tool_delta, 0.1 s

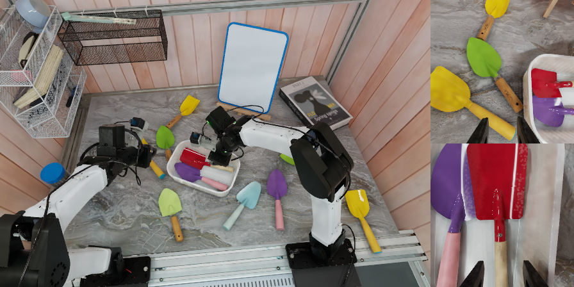R -22 781 449, -36 92 14, 29 -3 96, 35. L -237 716 445, 32 71 63, 94 -15 -31, 28. Camera 846, -2 84 55, 100 2 0

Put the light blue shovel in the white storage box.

R488491515506495499501 L505498504499505503499
